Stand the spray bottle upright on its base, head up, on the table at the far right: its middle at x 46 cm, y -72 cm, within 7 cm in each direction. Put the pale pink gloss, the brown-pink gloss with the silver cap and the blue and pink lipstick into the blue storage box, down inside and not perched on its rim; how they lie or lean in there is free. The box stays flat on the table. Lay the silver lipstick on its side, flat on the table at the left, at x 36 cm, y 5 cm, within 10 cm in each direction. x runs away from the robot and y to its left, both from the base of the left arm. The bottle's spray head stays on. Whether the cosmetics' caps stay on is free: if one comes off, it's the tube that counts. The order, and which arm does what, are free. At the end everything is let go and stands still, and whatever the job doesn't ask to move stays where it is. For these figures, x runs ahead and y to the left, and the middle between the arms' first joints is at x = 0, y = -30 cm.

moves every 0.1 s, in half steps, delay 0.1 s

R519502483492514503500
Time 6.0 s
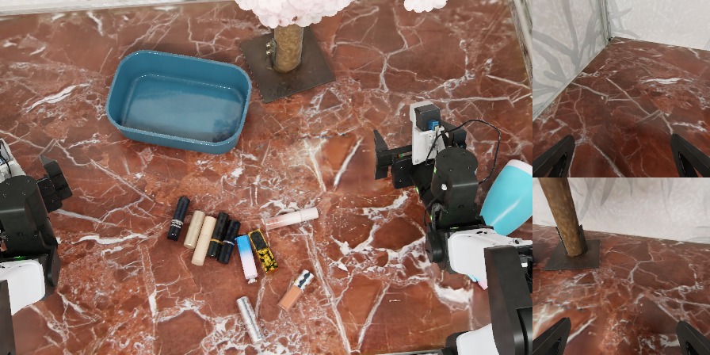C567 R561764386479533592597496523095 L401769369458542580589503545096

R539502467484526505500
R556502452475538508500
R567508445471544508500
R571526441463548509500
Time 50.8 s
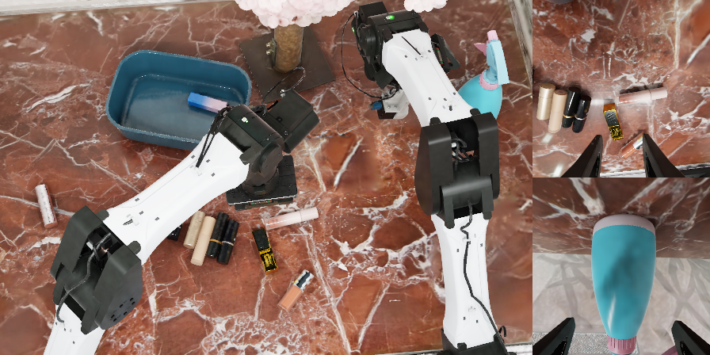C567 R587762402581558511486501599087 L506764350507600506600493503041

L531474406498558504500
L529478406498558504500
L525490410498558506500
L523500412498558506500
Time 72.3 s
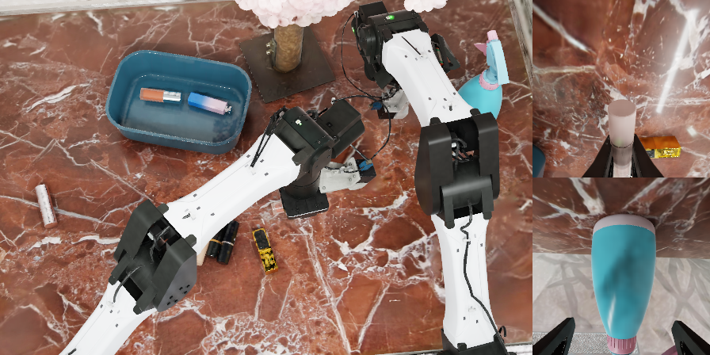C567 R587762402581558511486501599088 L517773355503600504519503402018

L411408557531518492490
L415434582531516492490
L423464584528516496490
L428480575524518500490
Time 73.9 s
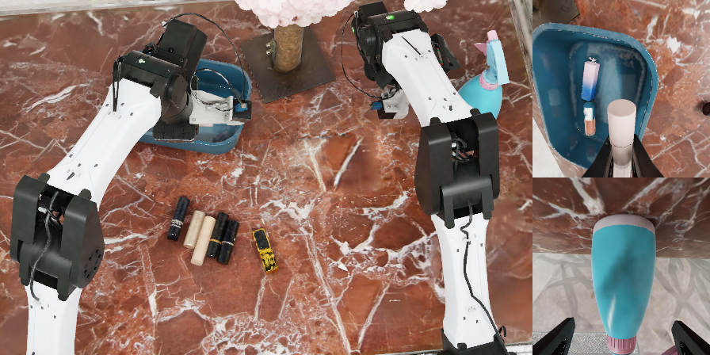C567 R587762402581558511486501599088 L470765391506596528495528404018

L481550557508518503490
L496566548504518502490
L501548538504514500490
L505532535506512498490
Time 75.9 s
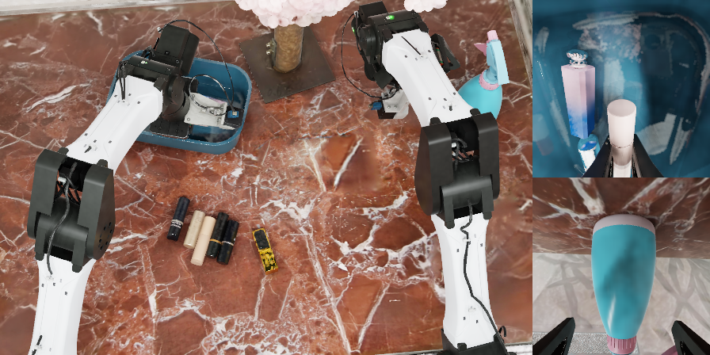C567 R587762402581558511486501599088 L468786402507596528481529406018

L495494508
L498496504
L502496502
hold
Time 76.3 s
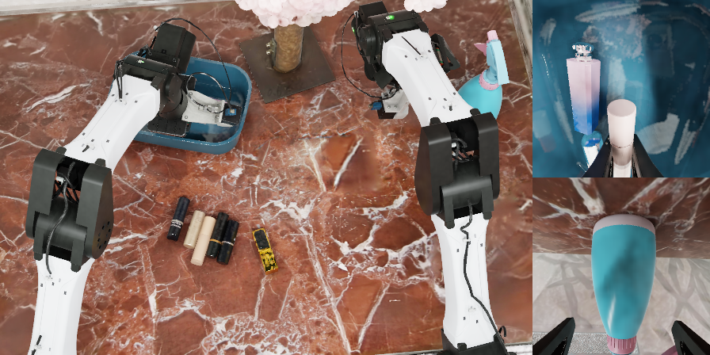C567 R587762402581558511486501599088 L467785403508595529481530406018

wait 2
L502498500500500500517
L502498500500500500517
L500498498500500500515
hold
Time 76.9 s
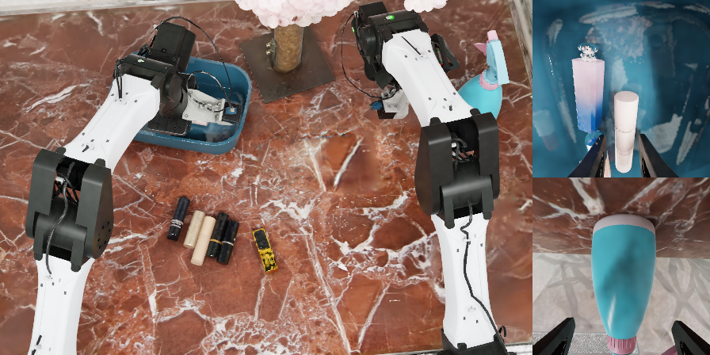C567 R587762402581558511486501599088 L468785404508595529481530407034

L500504496
L500502496
L499466492
L497428488
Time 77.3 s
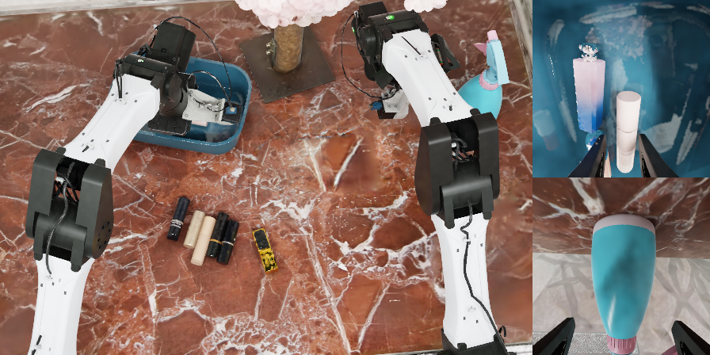C567 R587762402581558511486501599088 L468785404508595529481530407034

L494394475
L491370467
L484364447
L481360436
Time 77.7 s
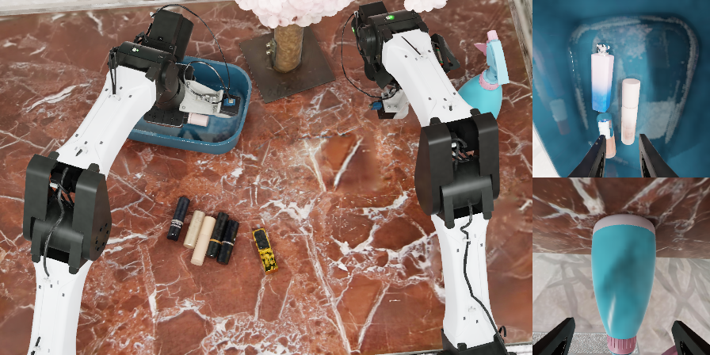C567 R587762402581558511486501599088 L467772401508595529481530406034

L484396449
L489436465
L494470479
L495488484
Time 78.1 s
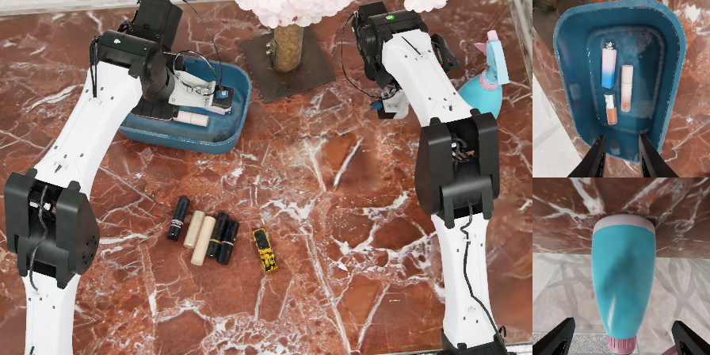C567 R587762402581558511486501599088 L466760397508595530481531407034

L497486488
L497486490
L499486492
L498486496
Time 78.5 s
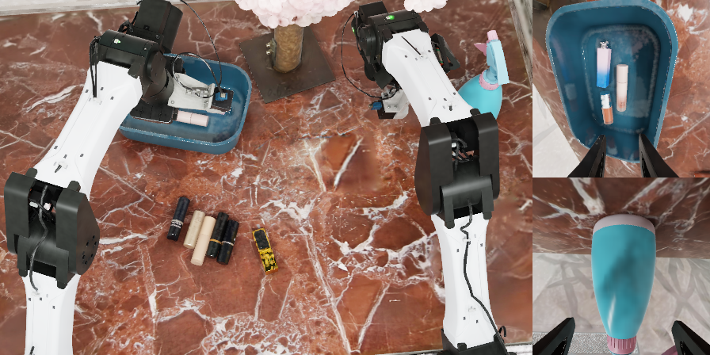C567 R587762402581558511486501599088 L465760396507596528481529406034

L500486496
L500488498
L500494500
hold
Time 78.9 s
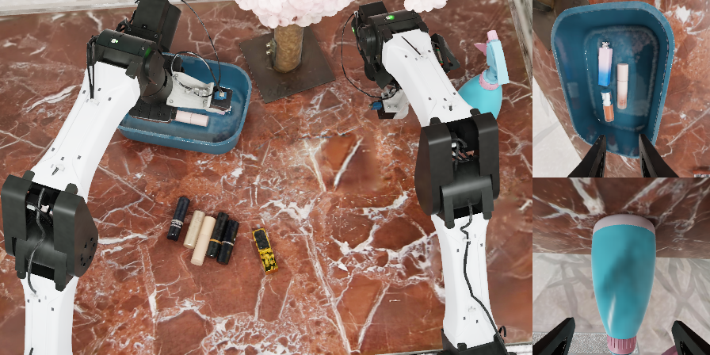C567 R587762402581558511486501599088 L465758395508595529481530407034

L500504500
L500504500
L500504500
L500504500
L500504500
L500504500
L500504500
L500504500
L500504500
L500504500
L498504500
L498504500
L500504500
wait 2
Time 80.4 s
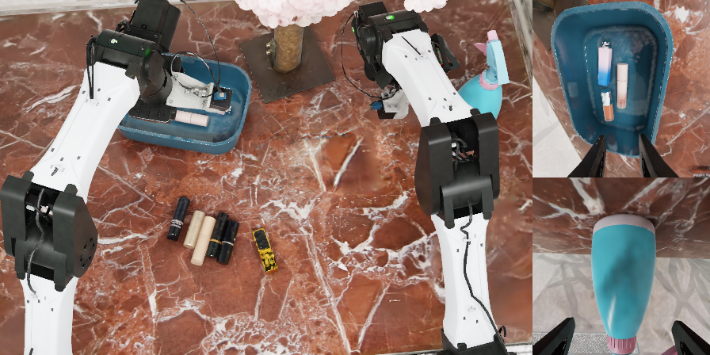C567 R587762402581558511486501599088 L465758395508595529481530406034

hold
hold
hold
hold
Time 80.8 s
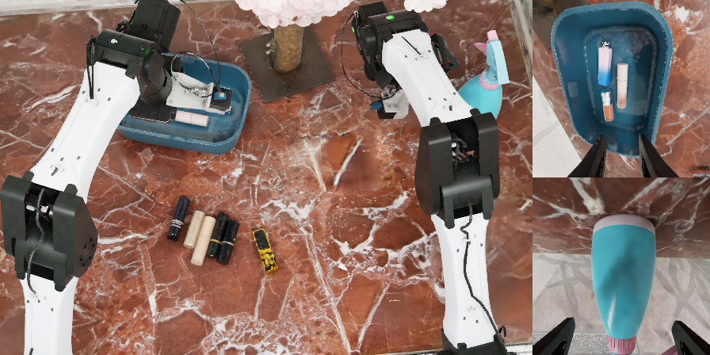C567 R587762402581558511486501599088 L465758395508595529481530406034

done
